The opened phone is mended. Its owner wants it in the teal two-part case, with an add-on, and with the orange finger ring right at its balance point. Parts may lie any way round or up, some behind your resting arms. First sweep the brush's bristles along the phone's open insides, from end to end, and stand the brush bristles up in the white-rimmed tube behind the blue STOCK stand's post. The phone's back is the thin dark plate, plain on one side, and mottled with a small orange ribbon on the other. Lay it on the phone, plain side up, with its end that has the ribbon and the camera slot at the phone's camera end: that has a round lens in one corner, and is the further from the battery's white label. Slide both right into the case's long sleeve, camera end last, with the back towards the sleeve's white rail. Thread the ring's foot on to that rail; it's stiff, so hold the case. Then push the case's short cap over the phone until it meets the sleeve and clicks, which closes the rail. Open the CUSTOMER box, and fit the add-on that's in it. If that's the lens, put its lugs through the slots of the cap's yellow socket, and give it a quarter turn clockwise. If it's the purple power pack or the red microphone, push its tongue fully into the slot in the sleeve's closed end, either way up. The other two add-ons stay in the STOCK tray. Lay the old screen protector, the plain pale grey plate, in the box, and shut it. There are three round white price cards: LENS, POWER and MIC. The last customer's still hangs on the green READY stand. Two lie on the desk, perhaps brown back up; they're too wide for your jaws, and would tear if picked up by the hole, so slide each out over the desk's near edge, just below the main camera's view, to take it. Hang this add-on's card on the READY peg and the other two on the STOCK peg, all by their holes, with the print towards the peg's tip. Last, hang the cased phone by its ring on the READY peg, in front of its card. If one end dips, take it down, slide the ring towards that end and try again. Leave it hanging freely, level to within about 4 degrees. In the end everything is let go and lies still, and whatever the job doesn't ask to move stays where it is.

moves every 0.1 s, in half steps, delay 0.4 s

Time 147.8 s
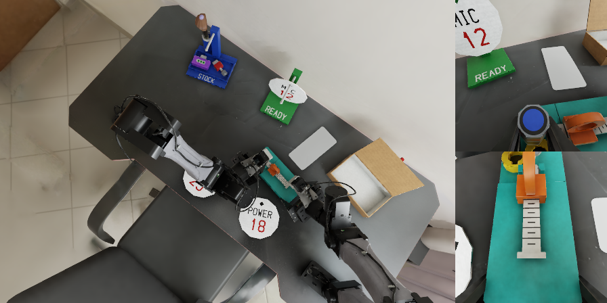C579 R550737263455575549576504565082 L529725292575537555557508418028

R522516503498514491490 L500486503496496488490
R522516503498514491490 L500486503496496488490
R522516503498514491490 L501486502497496490490
R522516503498514491490 L501486502498496491490
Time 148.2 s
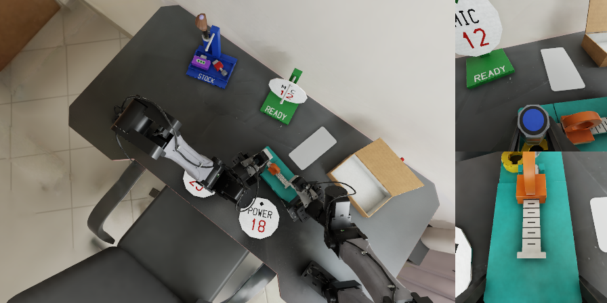C579 R550737263455574549577504564082 L529725292575536555557506418028

R522516503498514491490 L501486502500496493490
R522516503498514491490 L501486502501498494490
R522516503498514491490 L501488502
R524516502498512491490 L501488502
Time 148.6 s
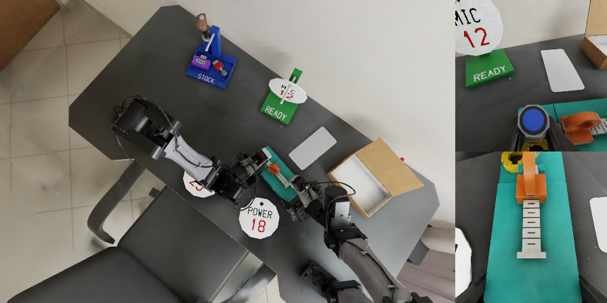C579 R550737263455575549577504563082 L529725292576535555558504418028

R524516502498512491490 L503488500
R524516502500512490490 L502490499
R521516502500510490490 L502492499
R521516502500510490490 L502492499
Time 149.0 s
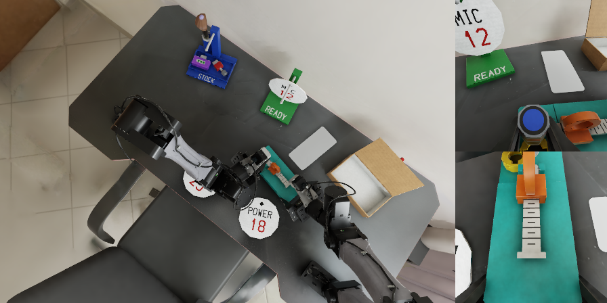C579 R550737263455574550578505563082 L529724292576534555558502419028

R521516502500512490490 L502494499
R521516502500510490490 L502494499
R523518500500512490490 L502494499
R524516502500512490490 L502494499
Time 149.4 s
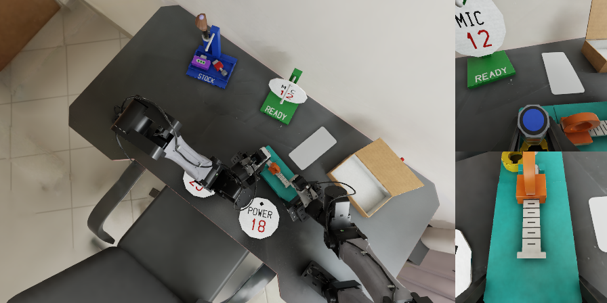C579 R550736263455574550578505563082 L529724292576534556559502419028

R524516502500512490490 L502494499
R524516502500510490490 L502494499
R520516500498510491490 L502496499
R519516498498508491490 L502496499
R519516498498508491490 L502496499
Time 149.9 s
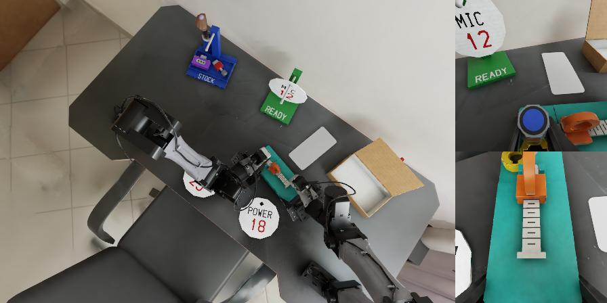C579 R550737263456574550578505562082 L529724292576533556558503419028

R515512496501506492490 L499492496497496500490
R508508497503502490490 L497490492498494501490
R505506496506500491490 L493490490498494501490
R505502496507498492490 L490492490498492501490
R504502495507498492490 L486498495501492502490
R502504493504498492490 L485498496501492502490
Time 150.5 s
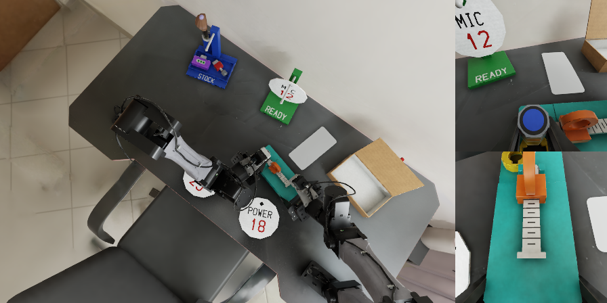C579 R550737264456574550579505562082 L529723292576534556559503419028

R507508492502500493490 L486500495500492500490
R511514492500502493490 L488500494497492500490
R510514493500502493490 L490504497497494500490
R508514491500502493490 L491508504
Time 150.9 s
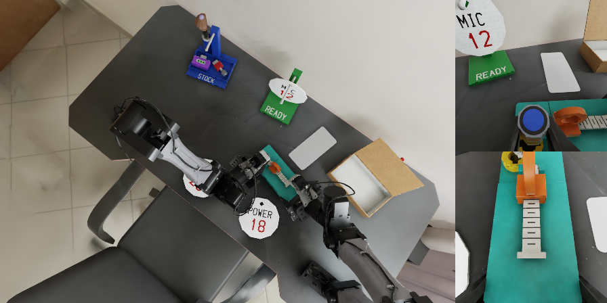C579 R550737264457575551579503562082 L528722290575534557560502420028

R508514491500502493490 L492510509
R510512493500502493490 L492510509504496505490
R511514492500502493490 L492510509505498504490
R511514492500502493490 L492510509505498504490
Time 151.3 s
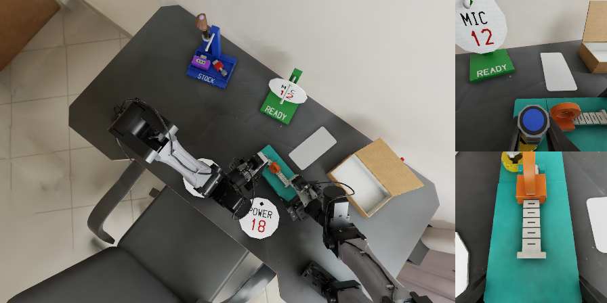C579 R550737264457575551579503562082 L527722288575534558561499421028

R508512491500502493490 L493510508505498504490
R508512491500502493490 L493510508504498505490
R508512491498502494490 L493510508504498505490
R508512491 L493510508504498505490
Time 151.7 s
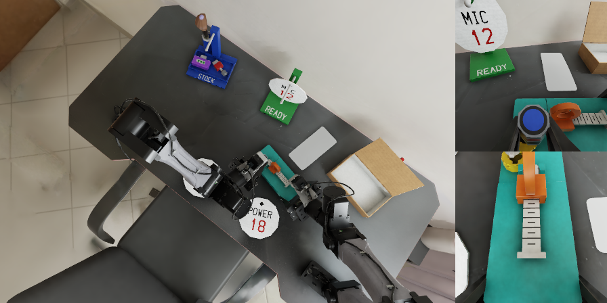C579 R550737264457574551579503562082 L527722288575533558562498421028

R508512491 L495510506
R508512491 L495508504
R508512491 L497508502
R508512491 L497506502
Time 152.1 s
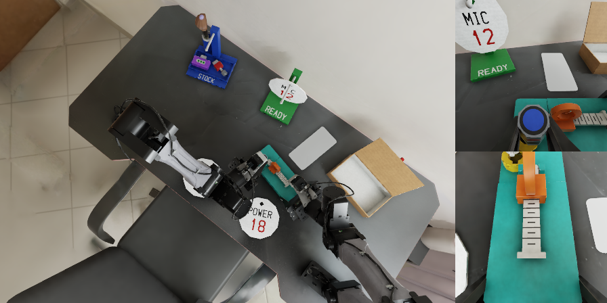C579 R550737264458574551579502562082 L527722288574533558562499422028

R508512491 L498506501
R508512491 L500504500
R508512491 L500504500
R507512490 L500504500
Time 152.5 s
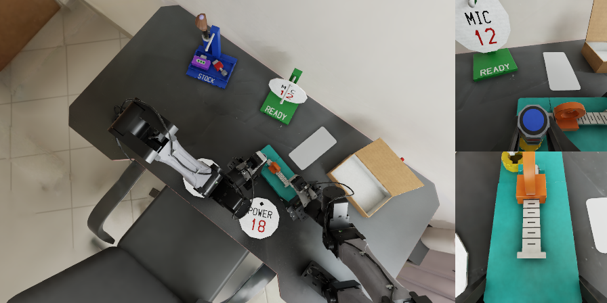C579 R550737264458574552579502562082 L526722289573534559563500422028

R508512491 L500504500
R508512491 L500504500
R507512490 L500504500
R508512491 L500504500
R507512490
R507512490
R507512490
R507512490
R508512491
R508512491 L500510503497502502490
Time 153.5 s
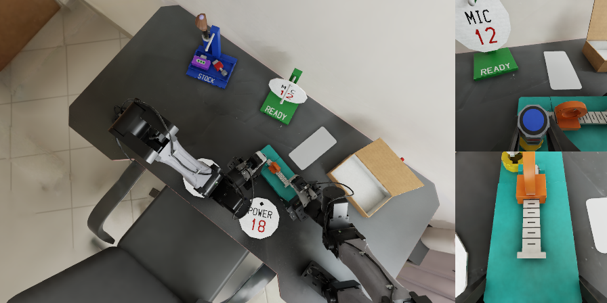C579 R550737264458574552579502562082 L526723289573534559563501422028

R507510490 L495520506495502506490
R508512491 L494524509494502505490
R508512491 L497524510491502504490
R507512490 L502522503490502503490
R507512490 L509516498487502500490
R507512490 L508516497489502498490
R508510491 L508516497492502499490
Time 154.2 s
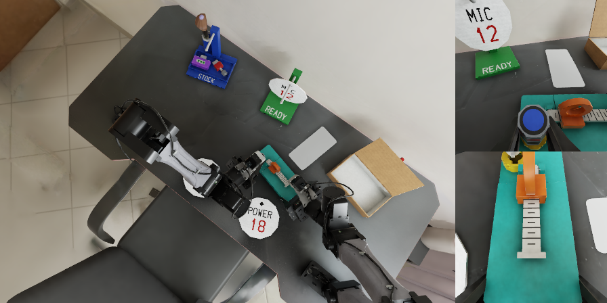C579 R550737264458574552579502562082 L525724290573534559562503422028

R508510491 L508510494494502499490
R507512490 L507504492497500500490
R507512490 L505504494
R507512490 L506504495
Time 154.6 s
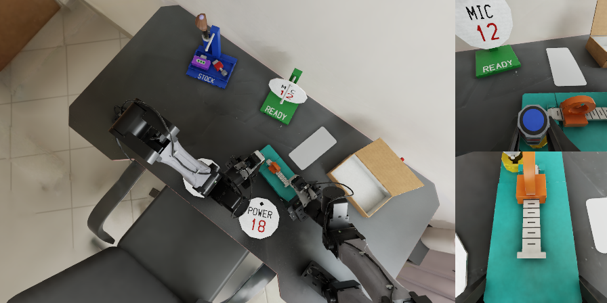C579 R550737264458574552579501562082 L524725290573535559563502422028

R507510490 L508506497
R508510491 L508506497
R507510490 L506506495
R507512490 L506506495
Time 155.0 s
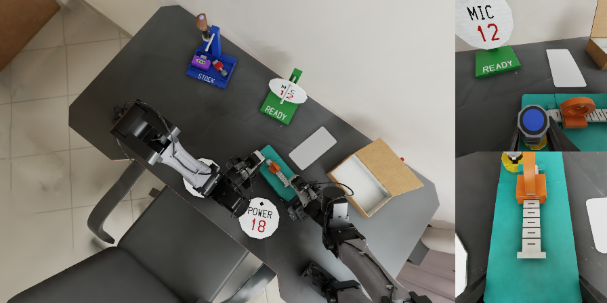C579 R550737264458574552579501562082 L525725290573534560563501422028

R508512491 L506506495
R507512490 L504504495
R507510490 L502502496
R508510491 L502500496
R507512490 L502500496
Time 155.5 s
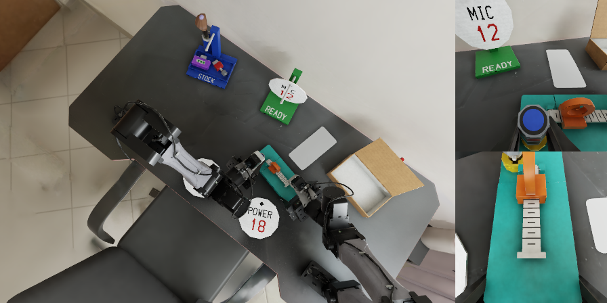C579 R550737264458574552579501562082 L525725290573533560563501423028

R507512490 L502500496
R508510491
R507512490 L503504500
R508510491 L502510503
R507510490 L502514503
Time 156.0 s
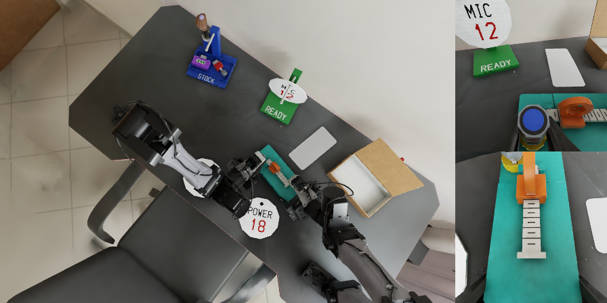C579 R550737264458574552579501562082 L525725290573534560563501422028

R508510491 L501516504
R508510491 L501514504
R508512491 L501508504
R508510491 L501506504
R507510490 L501506504
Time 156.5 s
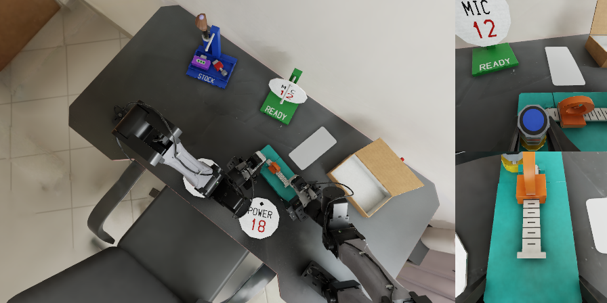C579 R550737264458574552579501562082 L525726290573536559563501422028

R507510490 L501506504
R507510490 L501506504
R507510490 L501506504
R507510490 L501506504
R507510490 L501506504
R507510490 L500506503
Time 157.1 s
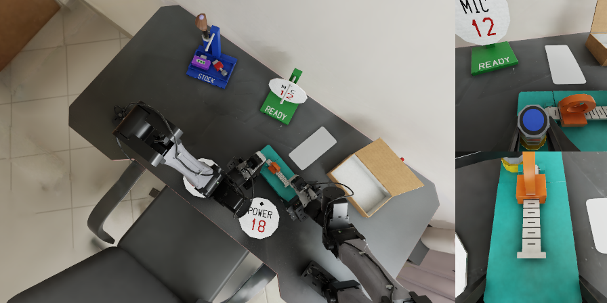C579 R550737264458574552578501562082 L526727290573536559563501422028

R507510490 L500506503
R507510490 L500506503
R504510489 L500506503
R504510489 L510488493491512494490
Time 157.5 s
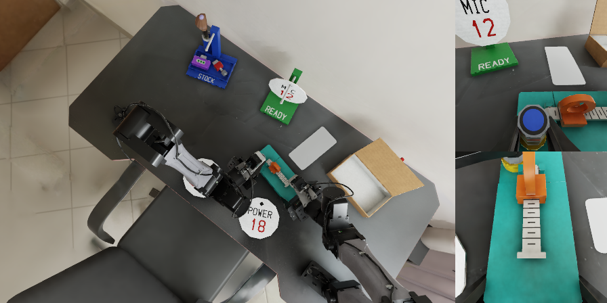C579 R550737264458574552579501562082 L526727290573534559563500422028

R504510489 L521470482485526486490
R504510489 L522468479485538486490
R504510489 L521466474487546490490
R504508489 L521466472491556492490
R503508490 L518466467495562494490
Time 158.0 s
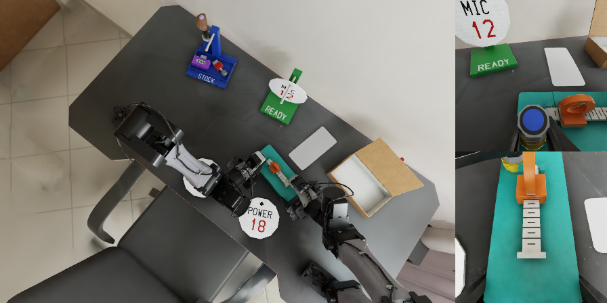C579 R550737264459574552579500562082 L526727290575533558561499421028

R503508490 L516468465498570494490
R503508490 L515468464501574494490
R503508490 L511470462501576494490
R503508490 L505472461504578495490
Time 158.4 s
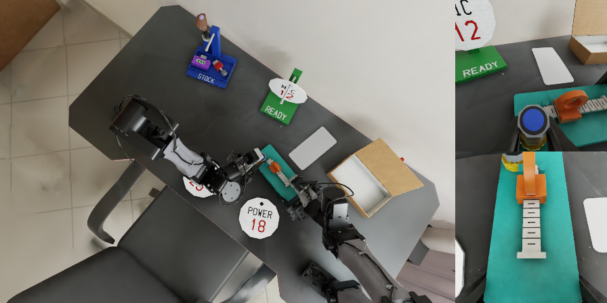C579 R551737264459574553579500561082 L526727290585533542546496411028

R503508490 L501476462504578495490
R503508490 L498478461504578495490
R502508489 L494480462502576496490
R502508489 L491482462503576498490
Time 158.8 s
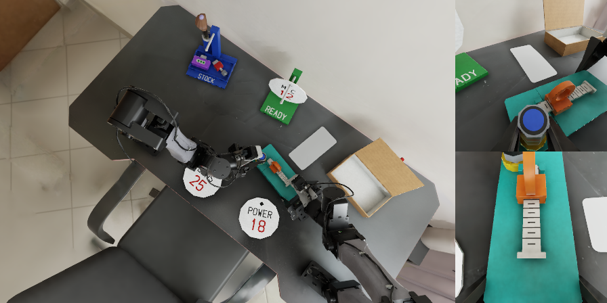C579 R551737264459574553579500561082 L527727290593533512514497401028

R500508490 L491492464503576500490
R502508489 L492500463502574506490
R500508490 L489504466500574507490
R502508489 L487510470502574509490
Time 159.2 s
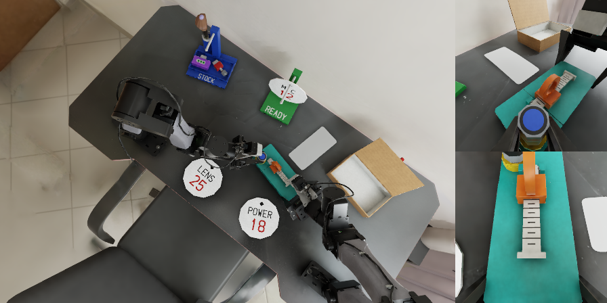C579 R551737264460574553580500561082 L527727290593533486486498401028

R500508490 L487508472500570507490
R502508489 L488508477500568507490
R500508490 L488508481500558507490
R502508489 L490506483500550507490
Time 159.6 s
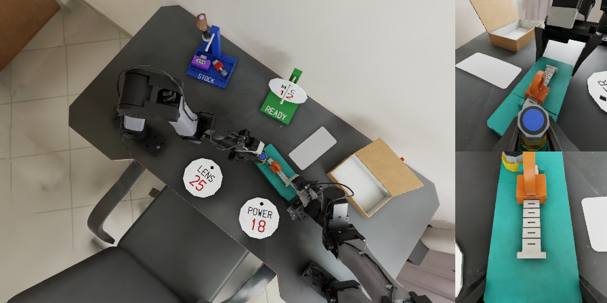C579 R551737264460574553580500560082 L527727290584534459457499410028

R502508489 L496504488502540503490
R502508489 L502500493504534499490
R500508490 L498500491503522500490
R499508488 L494502489501514502490
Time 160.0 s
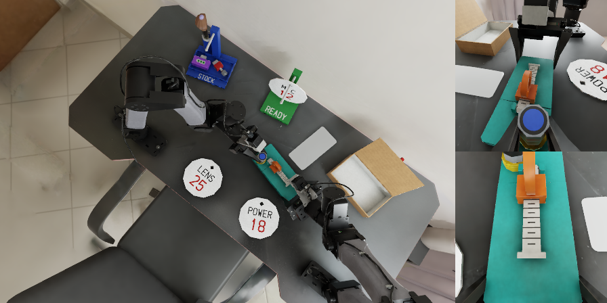C579 R551737264460574553580500560082 L527727289569534437433499426028

R500508490 L496502491501508504490
R502508489 L496502491501506504490
R502508489 L496502491499506506490
R502508489 L497502492499504506490
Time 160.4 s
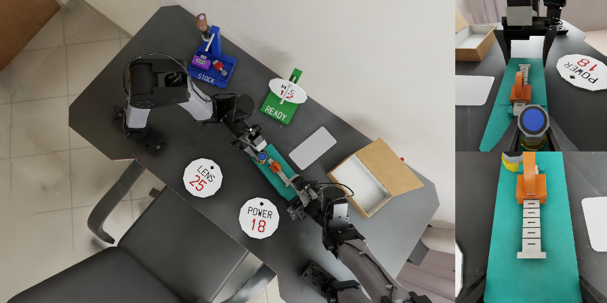C579 R551737264460574553580500560082 L526727289560534428423501436028

R502508489 L497502492499504506490
R502508489 L497502492499504506490
R500508490 L497502492499504506490
R500508490 L497502492499504506490
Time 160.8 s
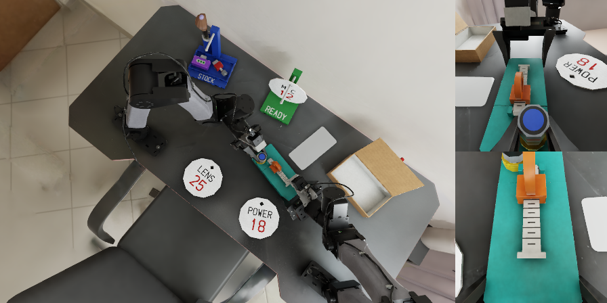C579 R551737264460574553580500560082 L526727289560534427423502437028

R500508490 L498502494
R502508489 L498502497
R502508489 L498502497
R502508489 L498502497
R500508490 L498502497
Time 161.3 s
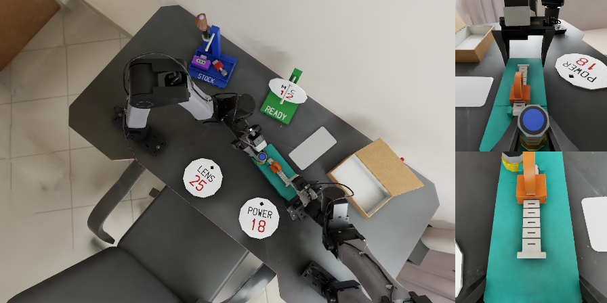C579 R551737264460574553580500560082 L526727289559534427422501437028

R500498500500498500490 L502500499
R501490512502500503490 L504498502500500500490
R502496506501500502514 L503498500500500500528
R500502497500500500511 L502498499500500500528
R500502497498500501509 L500498497500500500520
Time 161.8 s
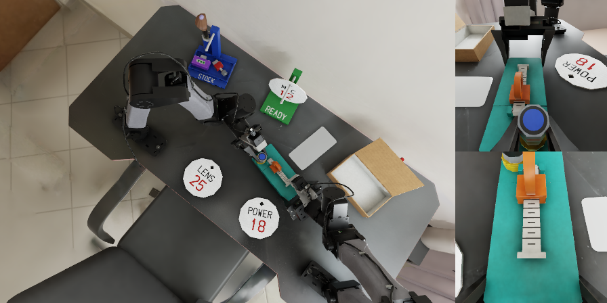C579 R551737264460574553580500560082 L526727289559534427422500438028

R500492507 L502496499
R500492507 L503494500
R500490507 L503492500
R502468496497500500500 L503492498
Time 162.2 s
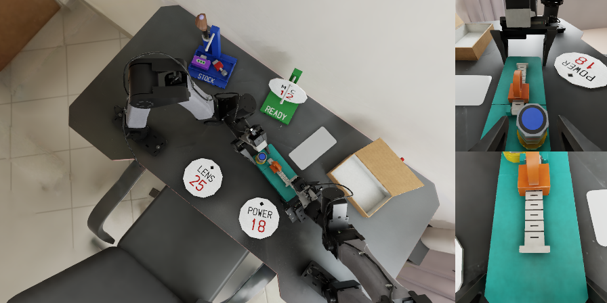C579 R551738263460576551580501561091 L526727289558535426422499438054

R504444482490500497500 L502492499
R507416492495504496500 L484478512498500501500
R504396512502506496500 L464464525498502507500
R507414535498522497500 L459444536500502500500
R511440544488536497500 L461426547501502492500
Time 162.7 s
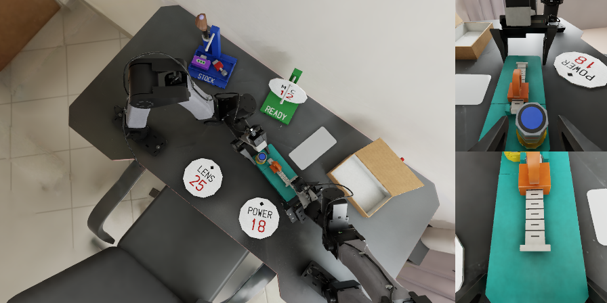C579 R552738260461579548580503560092 L526728289558535426422499438054

R520454553476556498500 L467450530500502493500
R527458560469570498500 L473480510
R541450574466584501500 L475500496496506505500
R553444583466594501500 L478500494495506504500
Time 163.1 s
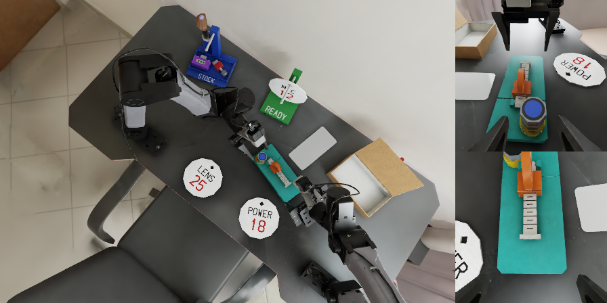C579 R554729260466582546584504555092 L524723293559536427422499437054

R556448588463598501500 L481498494
R555456586458600501500 L483496498
R554474582458602501500 L483496498
R551486577458600501500 L486496498
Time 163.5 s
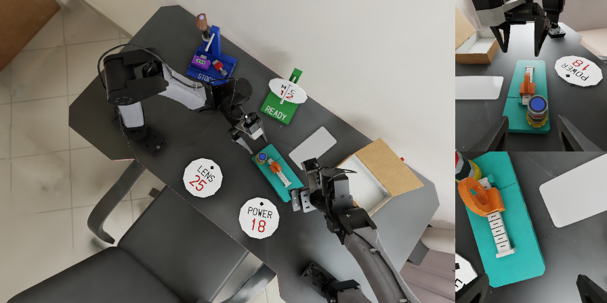C579 R558726268482591537597510524092 L523719296560535428422502437054

R544504565461594502500 L492494499
R539516555466586501500 L497490500
R528528544471576504500 L500490500
R516534541476568508500 L501494502
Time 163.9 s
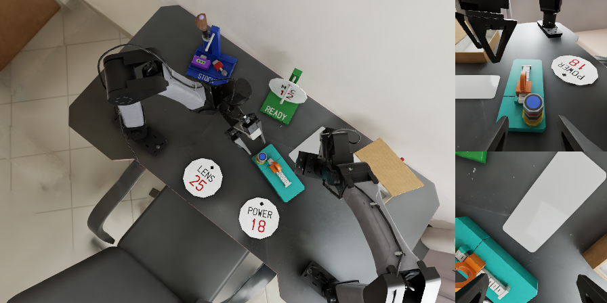C579 R564722284496598522596510475092 L521719296558535426422500438054

R507536540488552507500
R500534543499538508500
R498532527502524506500
R497532520504514505500
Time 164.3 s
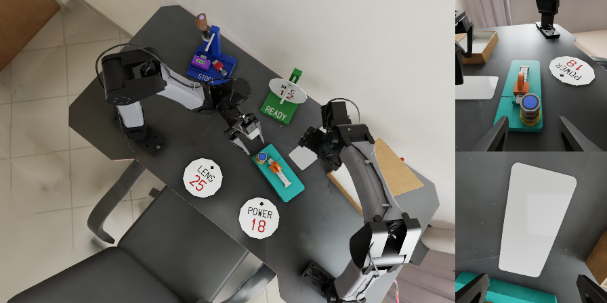C579 R569728295500600504578502437092 L521718296558534426421500439054

R501510524508508504500
R502496526510504503500
R502494526510504503500
R501494524508502501500
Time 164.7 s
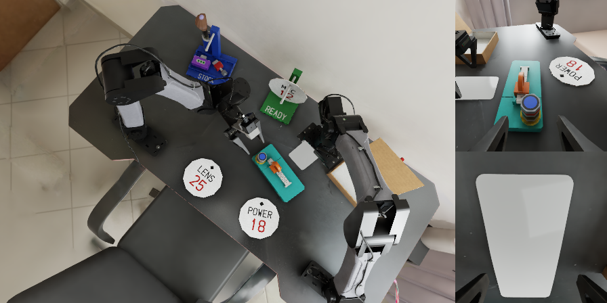C579 R570735297500600496565497424092 L521718296558534426421500439054

R501494524508502501500
R501494524508502501500
R501494524510502503500
R501494524510502503500
R501494524508500501500
R498494521508500501500
R498494517506500501500
R499496508
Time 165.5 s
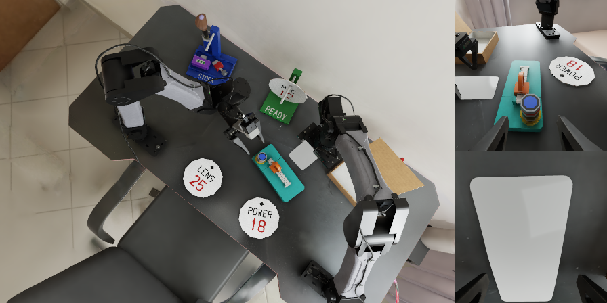C579 R570736297500600497563497423092 L521718296558534426421500439054

R498498504
hold
hold
hold
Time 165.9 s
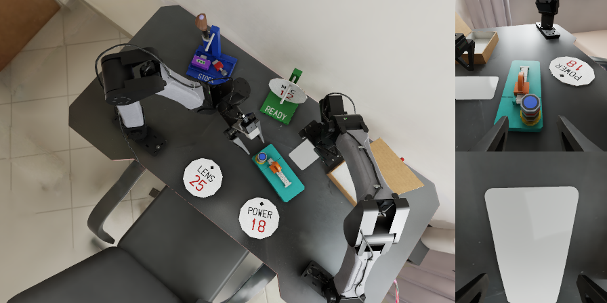C579 R571735300500600500563500423092 L521718296558534426421500439054

R501510502
R504520502501500502500
R504524502
R503522498
R502526489
R501526484494500499500
R501522484494500499500
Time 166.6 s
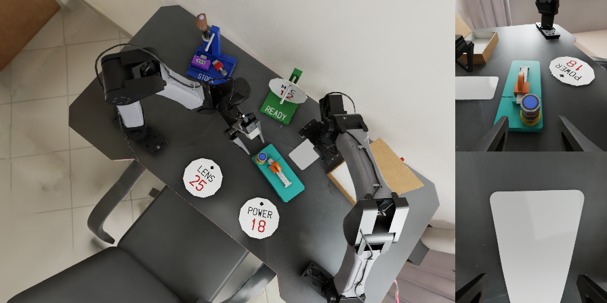C579 R571736301499600502563502422092 L521718296558534426421500439054

R502518486
R501516484
R501516484494500499500
R501516482494500499500
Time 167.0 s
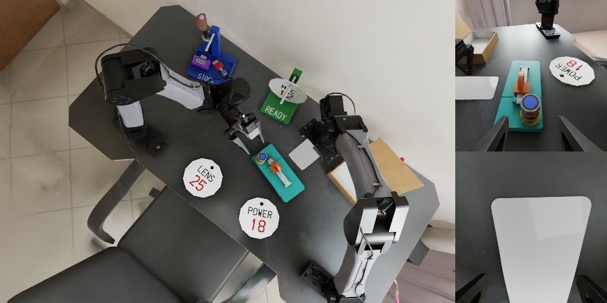C579 R571738302499600503563503422092 L521718296558534426421500439054

R502514483494500499500
R502510486
R502508489
R502508489
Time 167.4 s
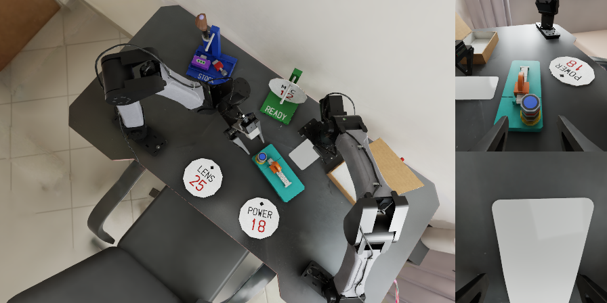C579 R571739301499600503563503422092 L521718296558534426421500439054

R502508489494500499464
R502508489494500499464
R500506490497500500480
R500506490
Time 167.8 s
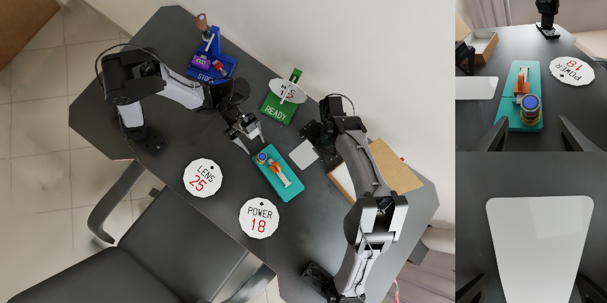C579 R571739301499600502563503422092 L521718296558534426421500439054

R500506490
R501506492
R501506492
R501506492
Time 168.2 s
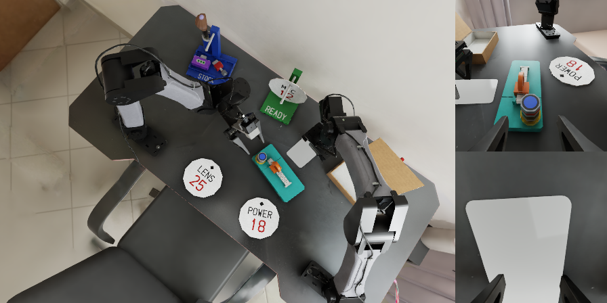C579 R571739301499600502563502422056 L521718296558534426421500439054

R501506492
R501506492
R501506492
R500506490
R501506492
R501506492
R500506490497500500537
R500506490497500500537
R502506486494498499520
R502508483492498499500
R502508483492498499500
R502508483492498499500
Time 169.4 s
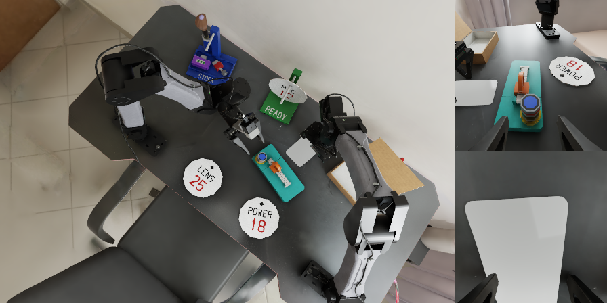C579 R571739302498600504562504422091 L521718296558534426421500439054

R502506483492498499500
R502506483492498499500
R502482486494500499500
R503458490497500500500
R504454492
R503450498500500500500
R503460508
R502472509504500499500
R502474509
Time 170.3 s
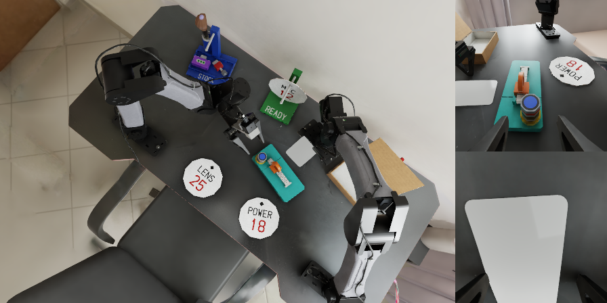C579 R571739301498600502562503422092 L521718296558534426421500439054

R503474510
R503474510
R502474509
R502472509
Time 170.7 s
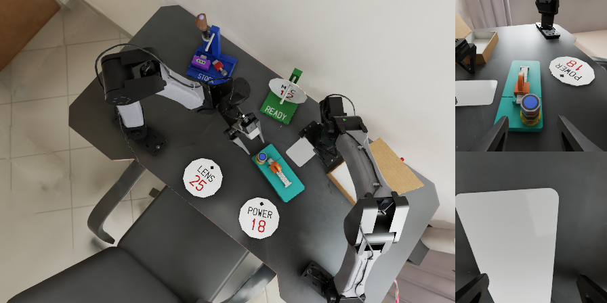C579 R571738299498600500562501422092 L521718296558534426421500439054

R503472510
R502474509
R502476509
R502484503
R502486503
R502488503
R502488503
R502492503
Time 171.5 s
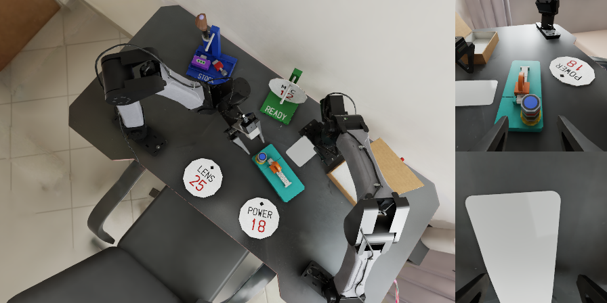C579 R571737300498600501562502422092 L521718296558534426421500439054

R501492502
R501492502
R500492503
R500492503
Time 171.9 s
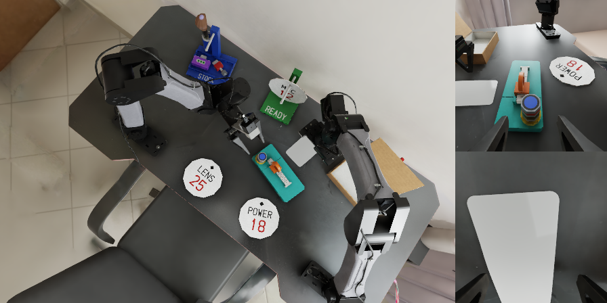C579 R571736300498600501562502422092 L521718296558534426421500439054

R501494502
R501494502
hold
hold
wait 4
